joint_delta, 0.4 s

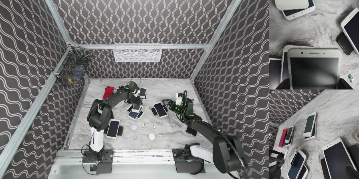R joints 9 69 29 11 -22 39, 342 -196 150, 75 47 -46, 3 -72 -69, 89. L joints -31 113 88 -44 20 -13, 369 30 102, 13 -44 -89, -36 -85 37, 65. Camera -116 61 900, 62 -1 -78, -1 -100 0

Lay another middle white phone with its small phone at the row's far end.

R355586637215504052501 L433536488471296575460
